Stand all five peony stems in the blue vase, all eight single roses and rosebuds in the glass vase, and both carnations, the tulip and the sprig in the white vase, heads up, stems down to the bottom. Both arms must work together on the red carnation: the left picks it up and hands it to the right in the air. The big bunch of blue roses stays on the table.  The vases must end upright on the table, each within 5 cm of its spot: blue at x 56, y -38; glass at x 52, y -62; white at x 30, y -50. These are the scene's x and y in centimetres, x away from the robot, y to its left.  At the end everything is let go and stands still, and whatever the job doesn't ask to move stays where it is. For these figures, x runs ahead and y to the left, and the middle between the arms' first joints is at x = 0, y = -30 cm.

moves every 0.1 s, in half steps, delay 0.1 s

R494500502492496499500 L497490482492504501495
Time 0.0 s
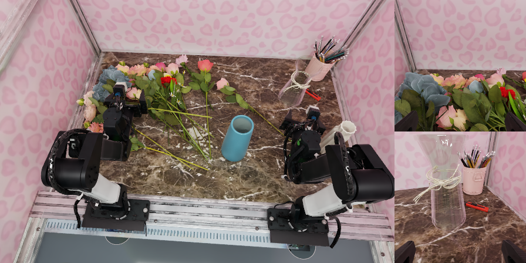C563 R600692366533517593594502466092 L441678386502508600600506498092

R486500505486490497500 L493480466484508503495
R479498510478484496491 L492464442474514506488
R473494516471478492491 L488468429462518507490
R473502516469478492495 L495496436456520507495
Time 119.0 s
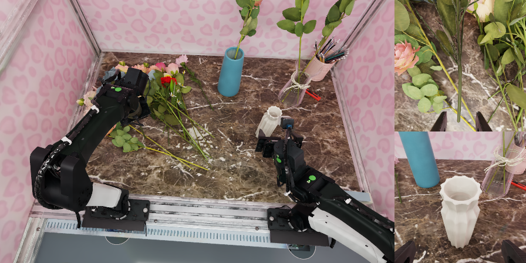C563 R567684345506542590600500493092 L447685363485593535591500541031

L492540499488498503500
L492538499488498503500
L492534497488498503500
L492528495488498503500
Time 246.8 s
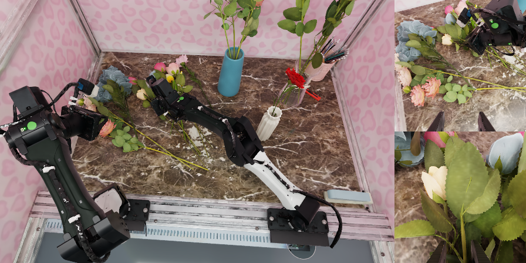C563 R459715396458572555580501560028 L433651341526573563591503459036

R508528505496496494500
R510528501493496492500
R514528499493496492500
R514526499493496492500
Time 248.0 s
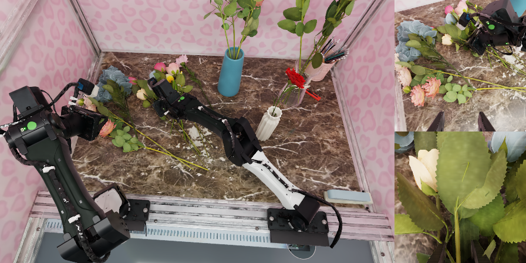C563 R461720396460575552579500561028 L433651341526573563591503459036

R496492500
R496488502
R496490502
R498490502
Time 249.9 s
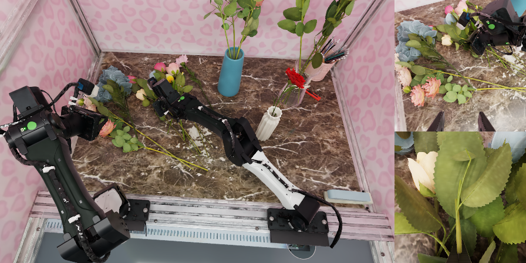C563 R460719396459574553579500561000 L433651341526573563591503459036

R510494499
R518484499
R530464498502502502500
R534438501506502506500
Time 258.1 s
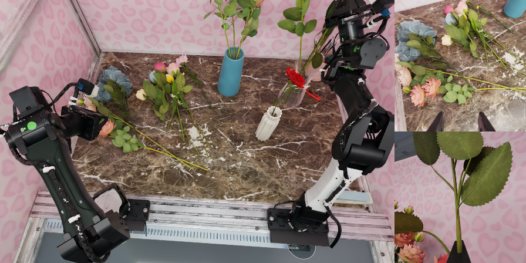C563 R597596409471440575594499535000 L433651341526573563591503459036

R510644555472500500500
R510642555472500500500
R512632557472500500500
R510634551472500498500
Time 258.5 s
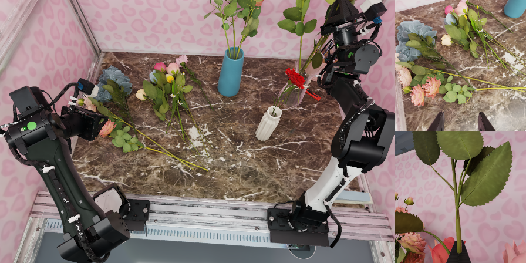C563 R597603411471442576593500536000 L433651341526573563591503459036

R508648548472500498500
R508640548472500498500
R508636550474502500500
R508640548474502498500
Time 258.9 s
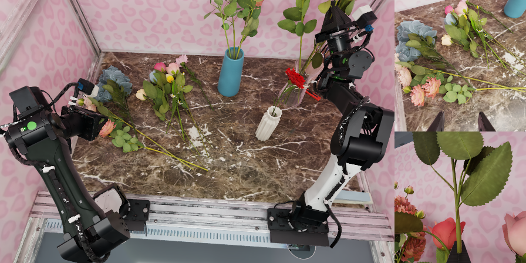C563 R597612412470445578593501536000 L433651341526573563591503459036

R507648544474502498500
R509638543474502498500
R509634541472500498500
R507626538474500498500
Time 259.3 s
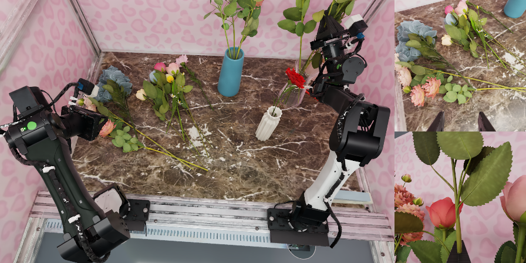C563 R597622415470448580593502536000 L433651341526573563591503459036

R507626534476500498500
R505630536474502498500
R507628536474502498500
R507618534476502500500
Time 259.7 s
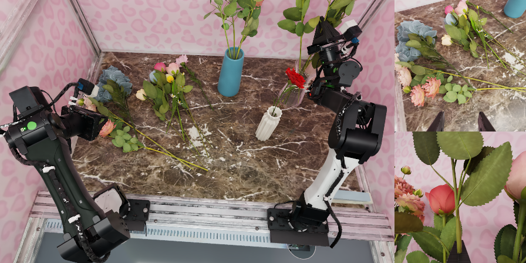C563 R597627415470450581593502536000 L433651341526573563591503459036

R508606529478500500500
R506604530478500500500
R506606530476500500500
R506610530476500500500
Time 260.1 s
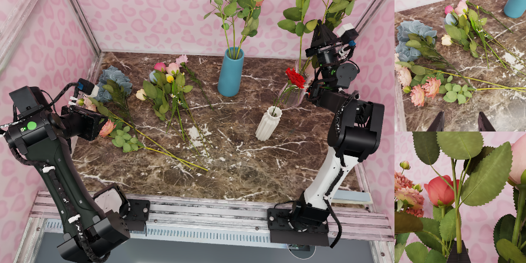C563 R597630416470450581593502536000 L433651341526573563591503459036

R506612530474502500500
R506610530474502500500
R506602528476502500500
R508596527478500500500
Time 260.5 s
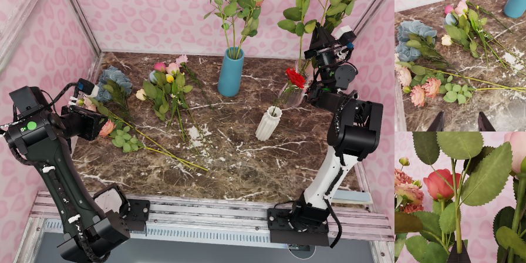C563 R597632416470451582593503536000 L433651341526573563591503458036

R508594527478500500500
R508594527476500500500
R506590526476500500500
R504580522480500500500
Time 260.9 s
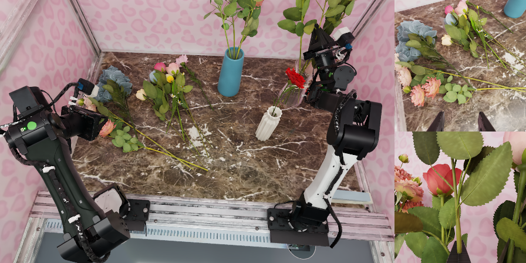C563 R597636417469453583593503536000 L433651341526573563591503458036

R503556516484500501500
R503526508492502501500
R502504502
R502504502
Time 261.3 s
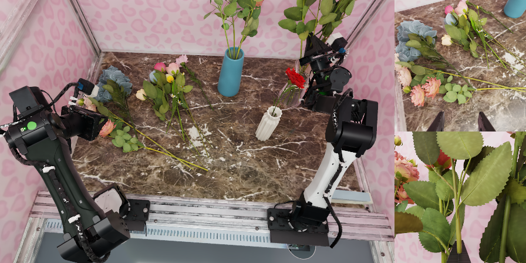C563 R597644419469459586593505536000 L433651341526573563591503458036

R502504502
R502504502
R502504502
R502504502
R502504502
R502504502
hold
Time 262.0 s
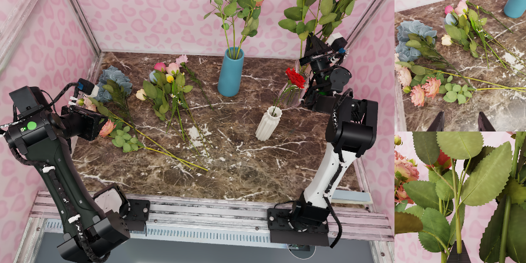C563 R597644419470459586593505535000 L433651341526573563591503458036

hold
hold
hold
hold
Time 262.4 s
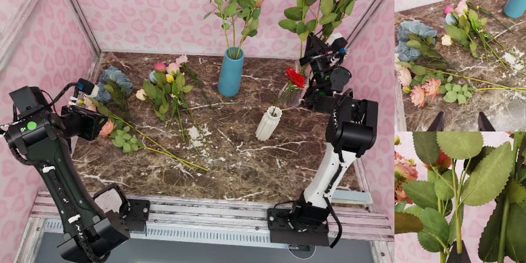C563 R597644419470459586594506535000 L433651341526573563591503458036

hold
R500502500500498500532
R500502500500498500532
R498502500500498500521
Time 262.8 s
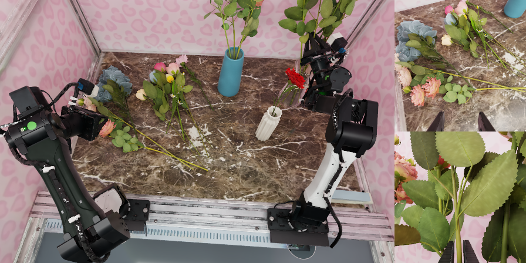C563 R597644419470459586594506535032 L433651341526573563591503458036

hold
hold
hold
R505498488498498498500
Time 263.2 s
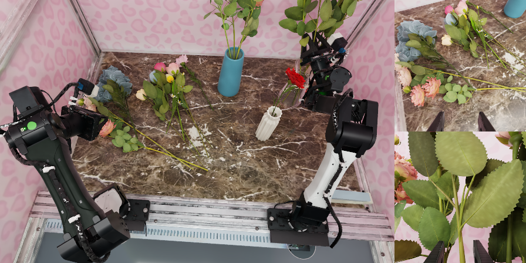C563 R597644419470460586594506535032 L433651341526573563591503458036

R510494473
R520488450494500496500
R527478432494498496500
R526460424
R520432422510496493500
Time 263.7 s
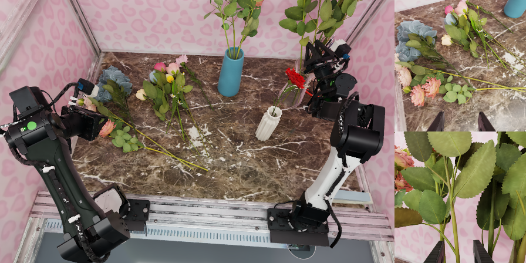C563 R602650413471469591594510533032 L433651341526573563591503458036

R509422431515496493500
R503426440515496493500
R500434448513496493500
R500440454513496493500
